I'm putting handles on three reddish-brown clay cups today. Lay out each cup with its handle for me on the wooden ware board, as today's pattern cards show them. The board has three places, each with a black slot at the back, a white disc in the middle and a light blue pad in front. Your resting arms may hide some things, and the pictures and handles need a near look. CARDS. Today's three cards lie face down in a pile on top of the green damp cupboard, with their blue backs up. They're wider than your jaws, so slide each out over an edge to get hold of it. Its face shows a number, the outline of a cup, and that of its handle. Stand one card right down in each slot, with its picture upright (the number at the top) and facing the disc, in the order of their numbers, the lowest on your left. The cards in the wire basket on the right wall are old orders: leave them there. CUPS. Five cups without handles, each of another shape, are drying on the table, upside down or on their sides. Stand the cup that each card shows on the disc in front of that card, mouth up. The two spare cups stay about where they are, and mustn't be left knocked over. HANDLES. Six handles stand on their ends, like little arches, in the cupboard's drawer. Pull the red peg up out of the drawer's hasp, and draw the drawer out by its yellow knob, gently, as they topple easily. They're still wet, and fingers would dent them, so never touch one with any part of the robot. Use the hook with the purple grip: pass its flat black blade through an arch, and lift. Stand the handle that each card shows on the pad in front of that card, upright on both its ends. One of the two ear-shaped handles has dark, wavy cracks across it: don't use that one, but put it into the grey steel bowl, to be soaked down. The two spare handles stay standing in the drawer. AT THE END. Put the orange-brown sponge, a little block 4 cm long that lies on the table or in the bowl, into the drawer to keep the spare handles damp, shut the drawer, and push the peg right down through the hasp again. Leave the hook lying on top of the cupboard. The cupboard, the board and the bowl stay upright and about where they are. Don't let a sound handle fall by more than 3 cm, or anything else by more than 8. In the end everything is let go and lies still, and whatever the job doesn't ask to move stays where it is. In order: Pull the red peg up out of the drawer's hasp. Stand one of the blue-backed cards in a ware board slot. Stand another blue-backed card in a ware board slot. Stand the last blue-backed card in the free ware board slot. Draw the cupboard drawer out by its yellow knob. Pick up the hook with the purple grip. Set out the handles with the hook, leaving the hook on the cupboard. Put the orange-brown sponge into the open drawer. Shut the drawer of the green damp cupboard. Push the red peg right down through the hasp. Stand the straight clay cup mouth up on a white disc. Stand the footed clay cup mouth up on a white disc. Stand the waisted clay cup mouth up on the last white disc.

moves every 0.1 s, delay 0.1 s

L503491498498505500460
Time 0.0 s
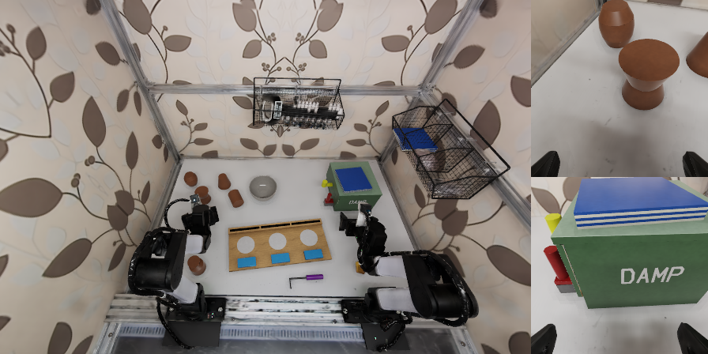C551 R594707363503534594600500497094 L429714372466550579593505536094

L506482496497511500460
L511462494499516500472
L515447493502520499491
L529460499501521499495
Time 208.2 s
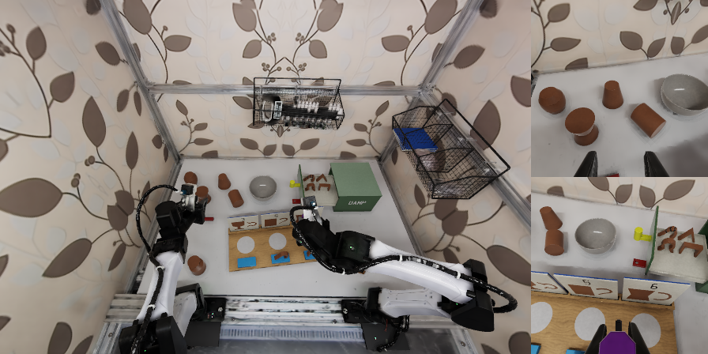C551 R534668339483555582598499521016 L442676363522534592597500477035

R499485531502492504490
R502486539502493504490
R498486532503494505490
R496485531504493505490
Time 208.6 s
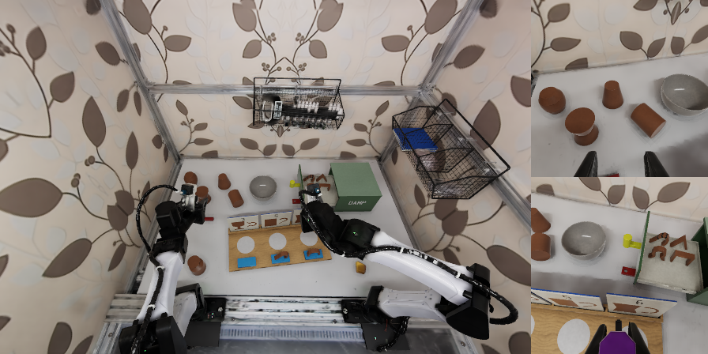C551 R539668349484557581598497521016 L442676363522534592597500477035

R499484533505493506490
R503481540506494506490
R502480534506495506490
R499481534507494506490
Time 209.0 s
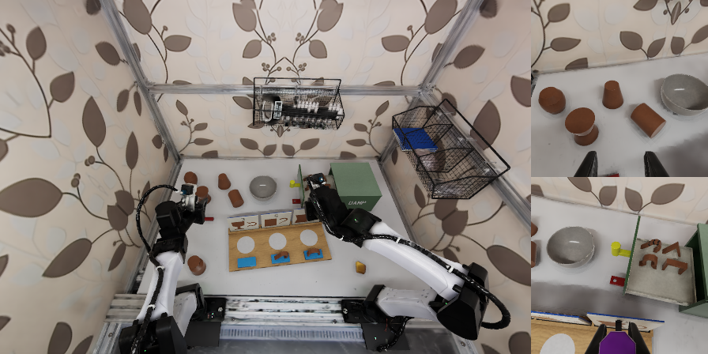C551 R544669359486559580598497520016 L442676363522534592597500477035

R500482536507493507490
R504484542508494507490
R502483536508495506490
R500484535509494506490
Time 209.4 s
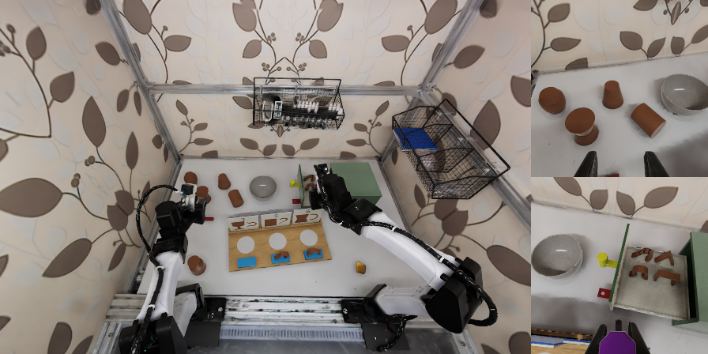C551 R550670369486559579598498519016 L442676363522534592597500477035

R501485537509494506490
R505487543509495506490
R504486536509495505490
R503487535510496505490
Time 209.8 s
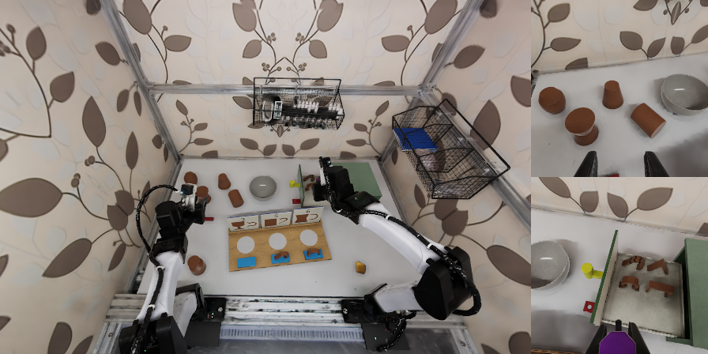C551 R554674379486560579598498518016 L442676363522534592597500477035

R504487536511497506490
R507489540511499506490
R507488537510500506490
R501490526509498505490
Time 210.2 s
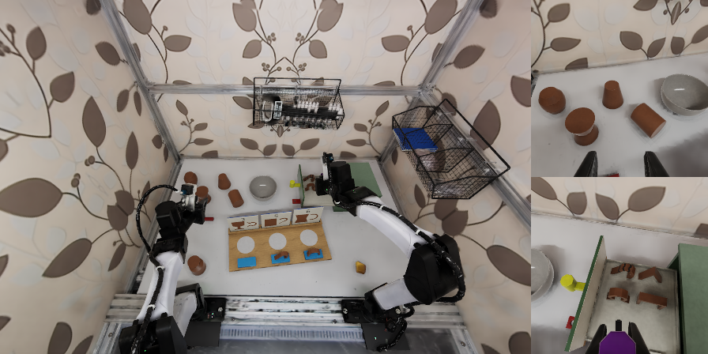C551 R559678387488560579599499515016 L442676363522534592597500477035

R494490516509496504490
R492493511508495504490
R493496508507496503490
R494501506505496502490
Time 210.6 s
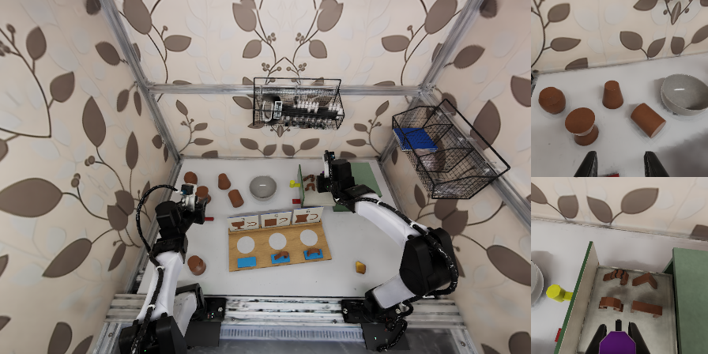C551 R560680391489559580599500514016 L442676363522534592597500477035

R494504505504496502490
R495503505504496502490
R495502505504496502490
R495502504504496502490
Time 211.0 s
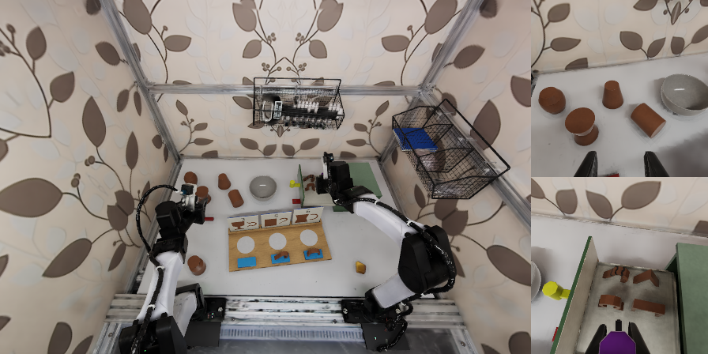C551 R560683391489560579599499514016 L442676363522534592597500477035

R495500505504496502490
R494498505505496502490
R494496505505496503490
R494494505506496503490
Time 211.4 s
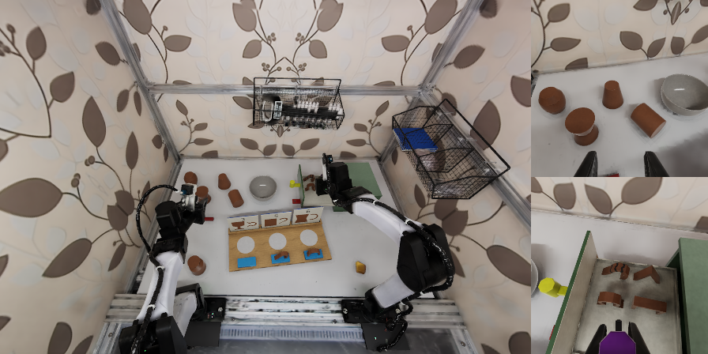C551 R560685391490561578599499514016 L442676363522534592597500477035

R495493505506496503490
R495493504506496503490
R495492504505497502490
R496491504505498502490
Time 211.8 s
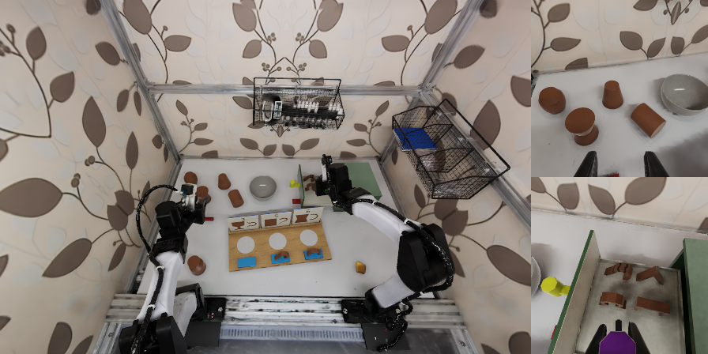C551 R559686391487560579599500516016 L442676363522534592597500477035

R498491504504499502490
R499494502
R501496500
R502498499
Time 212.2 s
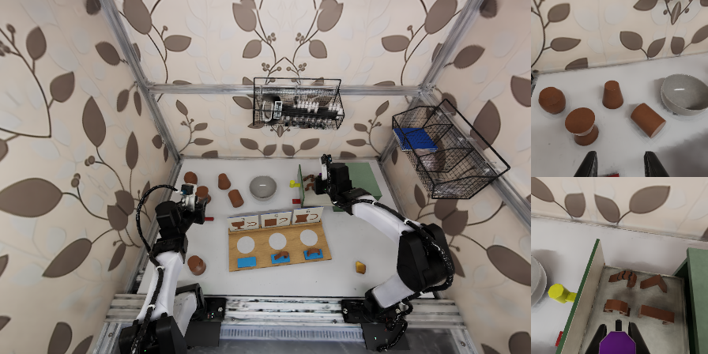C551 R558684392485557581598501518016 L442676363522534592597500477035

R502499499
R501499499
R501498499
R501498499
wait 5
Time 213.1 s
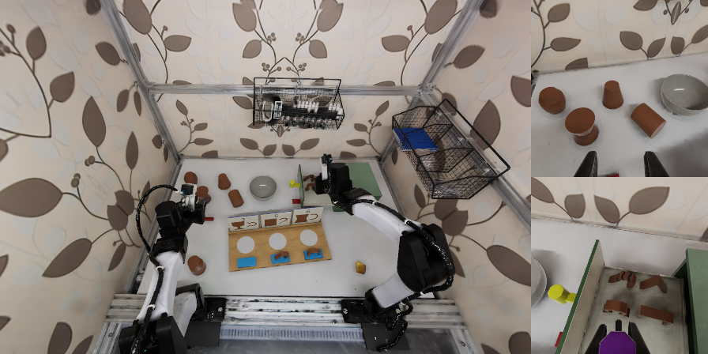C551 R558684392485557581598501518016 L442676363522534592597500477035

hold
hold
hold
hold
hold
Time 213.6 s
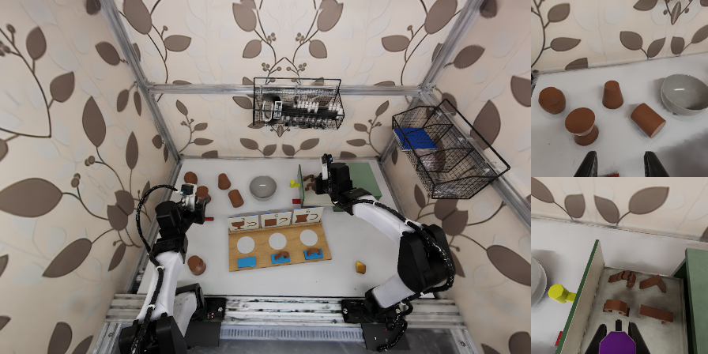C551 R559684392485557581598501518016 L442676363522534592597500477035

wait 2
R499503502
R499506504499500500490
R499508505
R498510506
R498513507498500499490
R497515509
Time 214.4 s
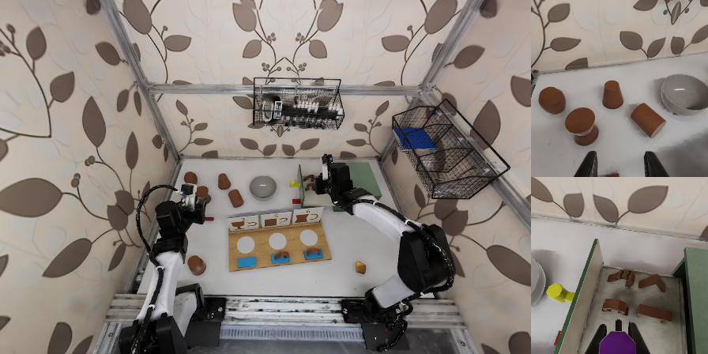C551 R559684392485557581598501517016 L442676363522534592597500477035

R497514508
R497510508
R497505507
R497505507
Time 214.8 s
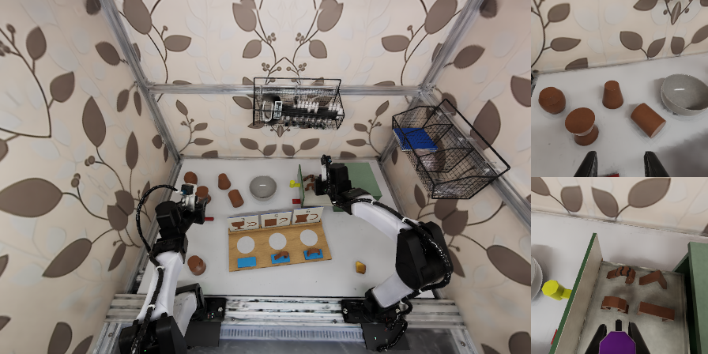C551 R559686392486559579598500517016 L442676363522534592597500477035

R497505507
R497505507
R497504507
R498500505
R498496504
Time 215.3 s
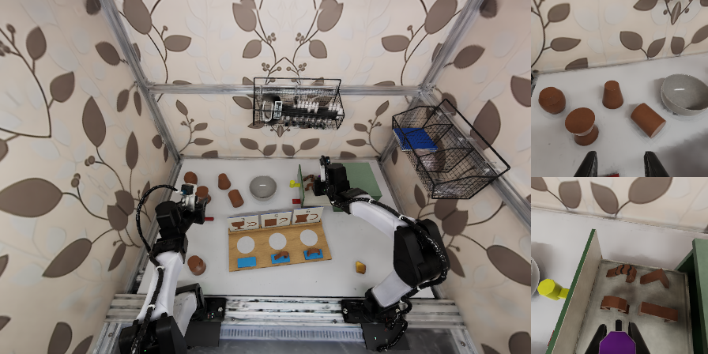C551 R559689393486560579598500517016 L442676363522534592597500477035

R499495503
R499497501
hold
hold
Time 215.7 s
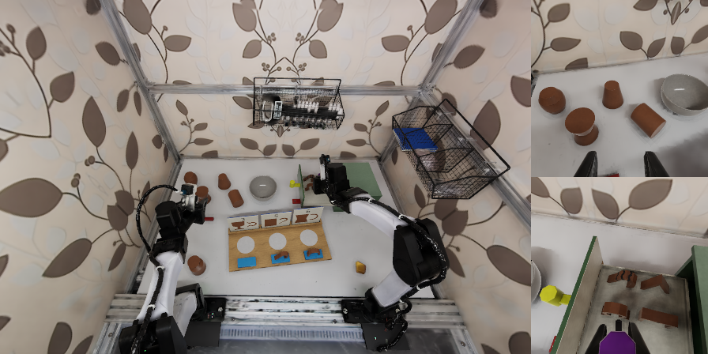C551 R558687394486558580598501517016 L442676363522534592597500477035

hold
R499501499
R497501498
R498501498
R499501499
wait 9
R500502499
R500502499
R500502499
R500502499
hold
R498501499499499500490
R497501498
R497501499
R497500499
R498500500
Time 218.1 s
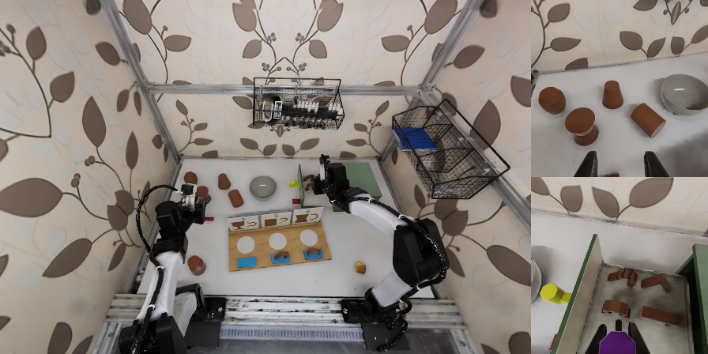C551 R558688394486559579598500518016 L442676363522534592597500477035

R498499500
R498499500
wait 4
R499500502
R498500504
R497501508
R496502510
R496502512
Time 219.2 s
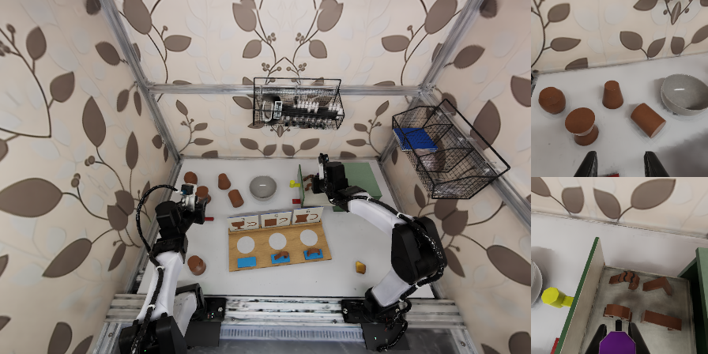C551 R557688396485559579598500518016 L442676363522534592597500477035

R496501512
R496501512
R496501512
R498488507503500501490
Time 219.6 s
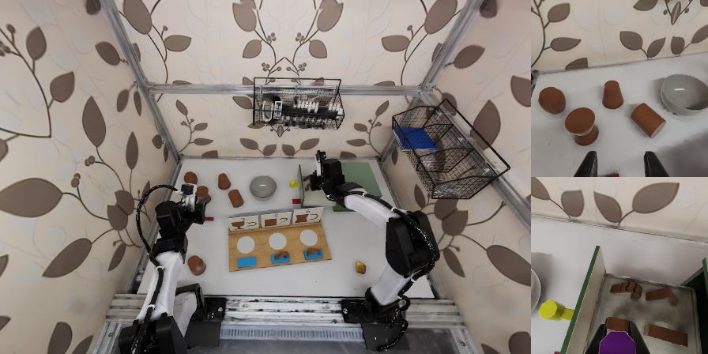C551 R555688400485559579598500518016 L442676363522534592597500477035

R500476501506500502490
R502473497507500502490
R502470497507500502490
R503467495507500502490
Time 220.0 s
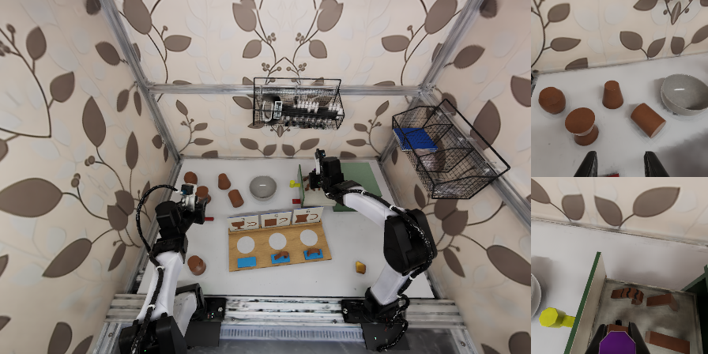C551 R555687401485558580598501518016 L442676363522534592597500477035

R503467494507500502490
R504470491503500501490
R506472488499500499490
R505459485499504500490
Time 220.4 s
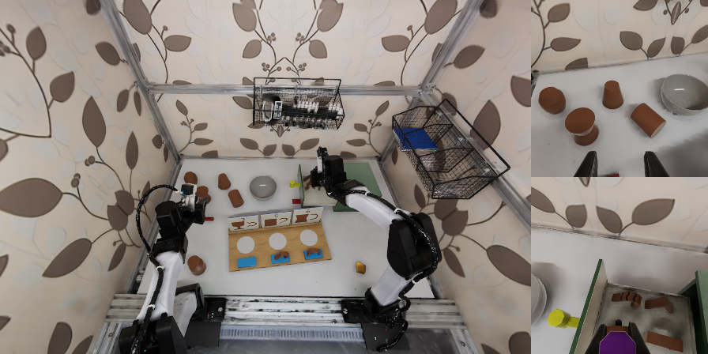C551 R555682400485556581598501518016 L442676363522534592597500477035

R504446481500507500490
R492441468503507501490
R484443457503507501490
R482457453502506501490
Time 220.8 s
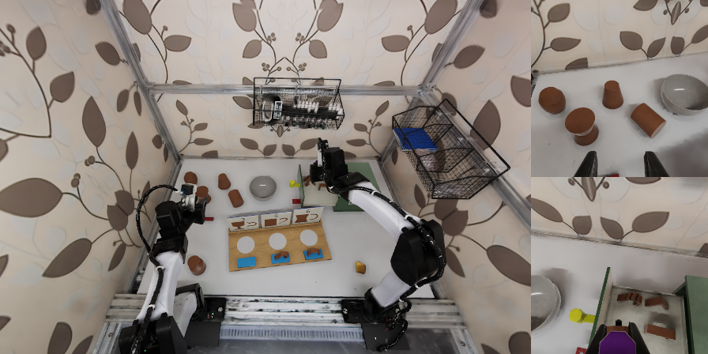C551 R552668395486556582599501516016 L442676363522534592597500477035

R485468457501507501490
R491475463501508500490
R492479465501508500490
R490477465503507501490
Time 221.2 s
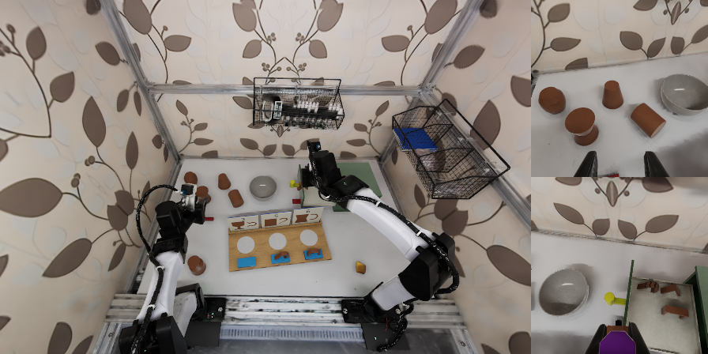C551 R541660383486556582599502516016 L442676363522534592597500477035

R490476465504507501490
R488483466503507501490
R486491469503508500490
R485499471502508499490
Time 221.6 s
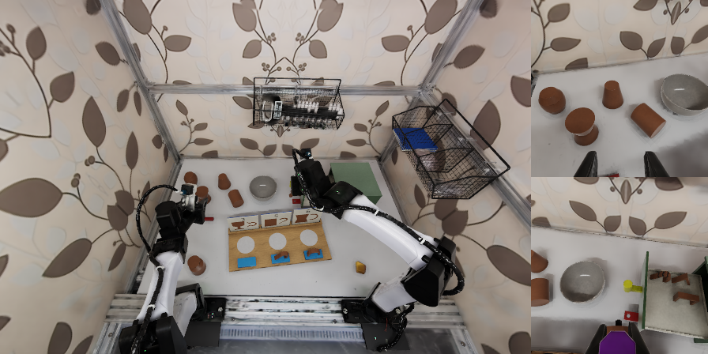C551 R531656371486555582599502515016 L442676363522534592597500477035

R494500481502508498490
R494500481502508499490
R492502479502508499490
R485502472502507499490
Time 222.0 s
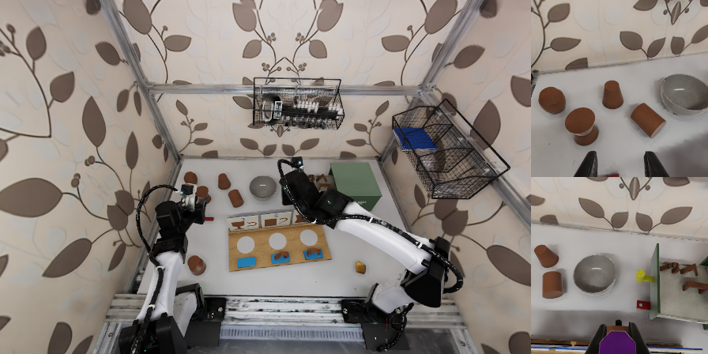C551 R524656363488554583599502514016 L442676363522534592597500477035

R491502479502506499490
R493503481503506499490
R493505480503507498490
R488506474503507498490
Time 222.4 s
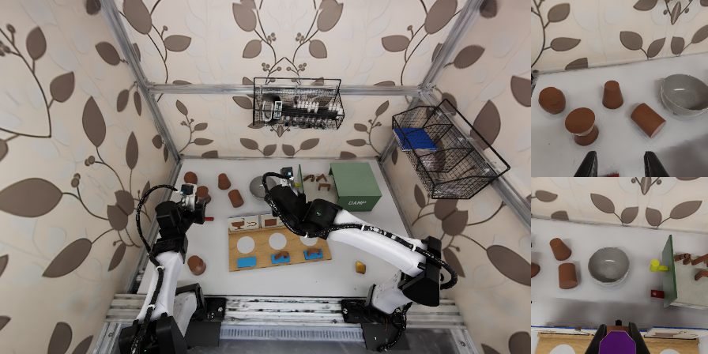C551 R516657354487554583599503514016 L442676363522534592597500477035

R491506480503505498490
R493508481503506498490
R494509482504507498490
R488512477504507498490
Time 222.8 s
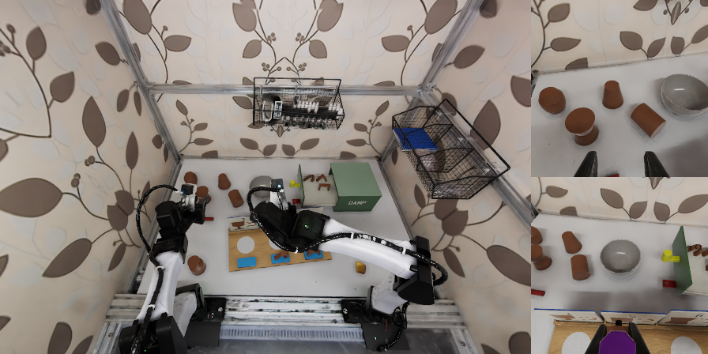C551 R509659346486553584599504514016 L442676363522534592597500477035

R492510481504505498490
R494512483504505498490
R495513484504506498490
R490518480504506498490
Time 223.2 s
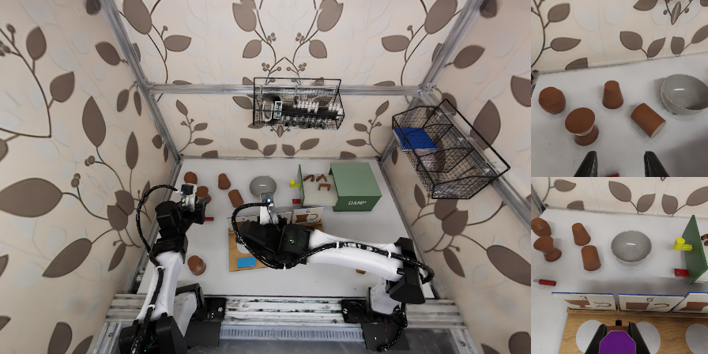C551 R501664337486553584599505514016 L442676363522534592597500477035

R493515484504505497490
R494517485504505497490
R496516486505505498490
R491519483505505498490
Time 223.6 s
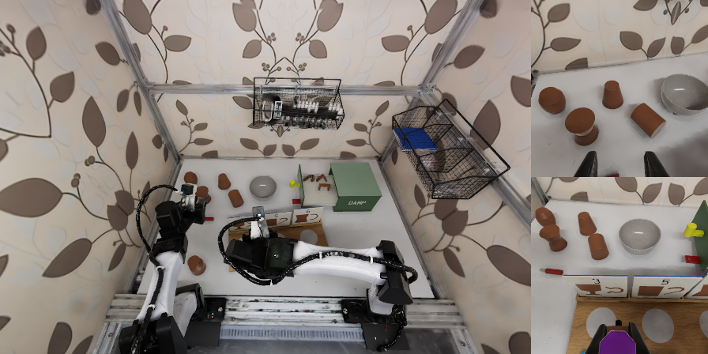C551 R495670330486553584599505513016 L442676363522534592597500477035

R495517485504504497490
R494518486504503497490
R496518488504503496490
R494517488504503496490
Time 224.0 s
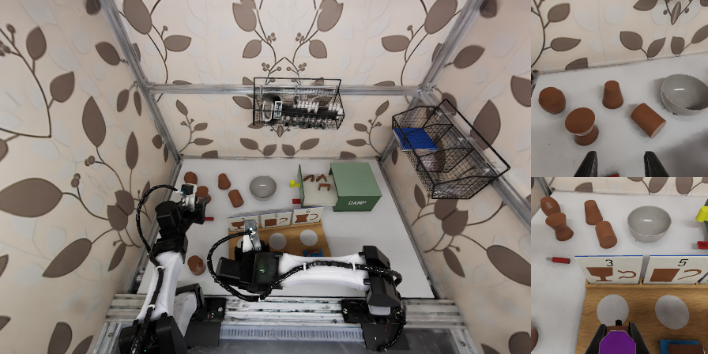C551 R489678323486554583599506513016 L442676363522534592597500477035

R494518487504502495490
R500513493504502495490
R504510499505502496490
R506508503505503496490
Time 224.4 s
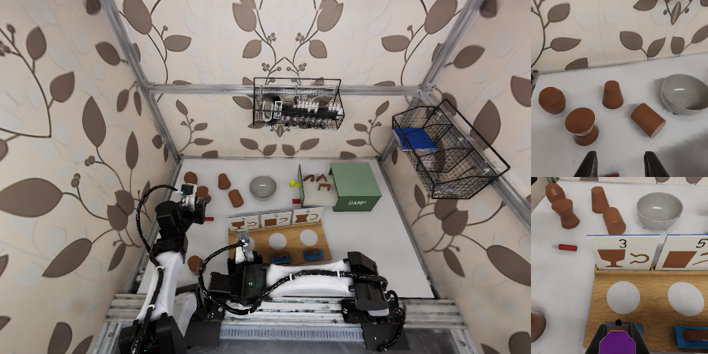C551 R484684318485555582599505514016 L442676363522534592597500477035

R506510504505502496490
R505512503505502496490
R505512503506502496490
R507513503506502496490
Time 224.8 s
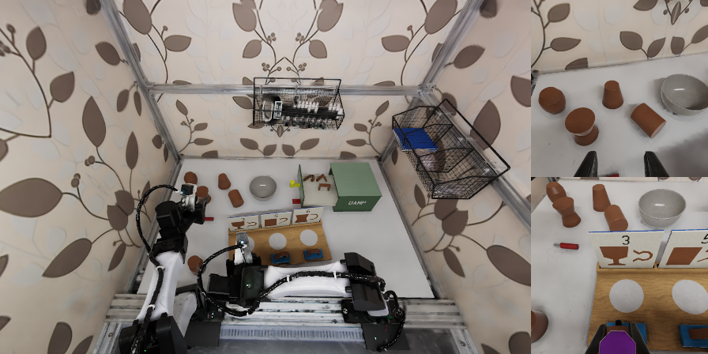C551 R483685317484555582599507514016 L442676363522534592597500477035

R508514503506502495490
R508514504505502495490
R508511504505502495490
R510508505506502494490
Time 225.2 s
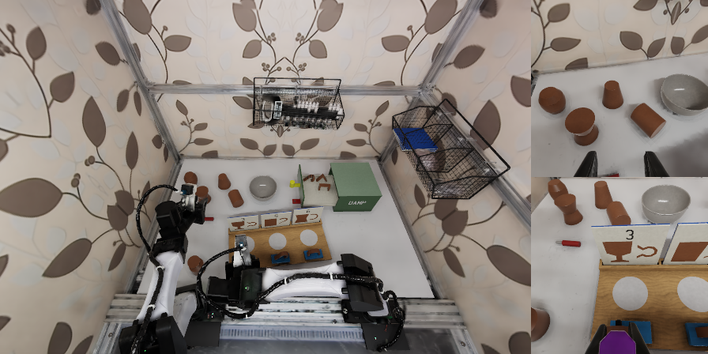C551 R481688317484554582599508514016 L442676363522534592597500477035

R511507505506502494490
R512506505506502494490
R512506505506502493490
R512506505505502493490
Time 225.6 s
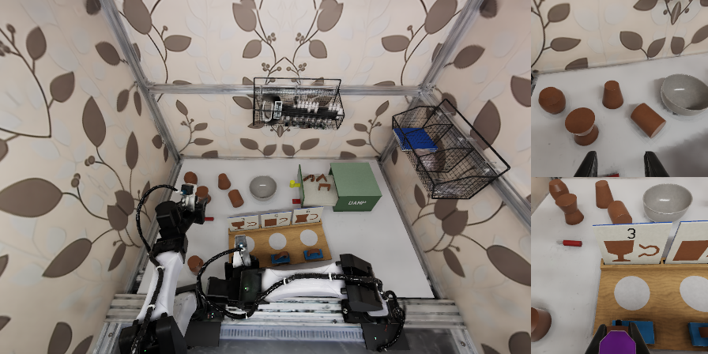C551 R481689317483554583599508514016 L442676363522534592597500477035

R510504505505501494490
R508503503503501495490
R506501502502501497490
R503498501
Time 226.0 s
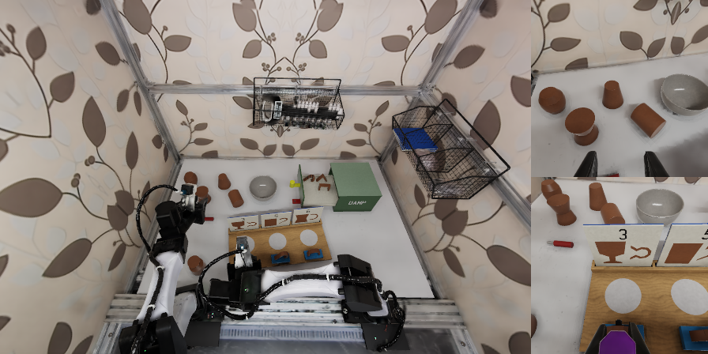C551 R484690318487552585599503513016 L442676363522534592597500477035

hold
hold
hold
hold
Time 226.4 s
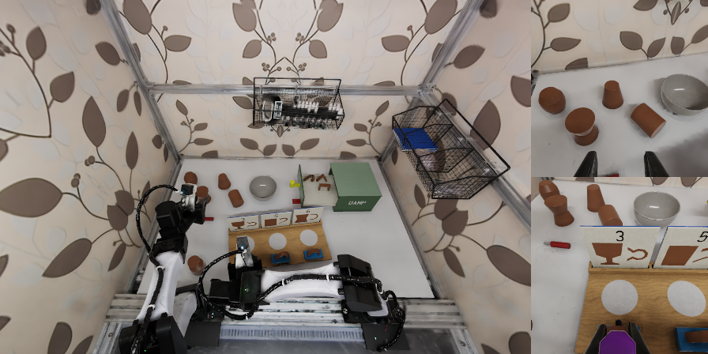C551 R484690318488551585599502513016 L442676363522534592597500477035

hold
R498504500500500499490
R498509500500500498490
R498512500500500497490
R498513500500500497490
R498511500500500497490
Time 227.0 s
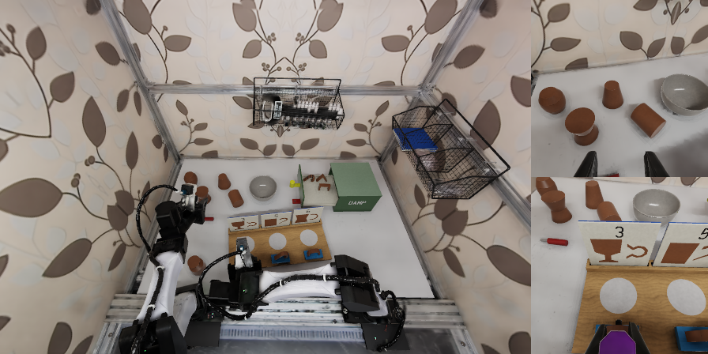C551 R484693318489551585599499513016 L442676363522534592597500477035

R498510500
R499506499
R499502497
R500500494499499500490
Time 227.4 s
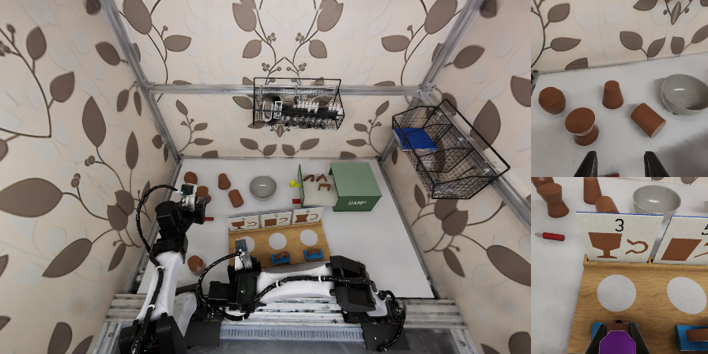C551 R484695318490551585599497513016 L442676363522534592597500477035

R500499492
R500499493
R500498495
R500498498
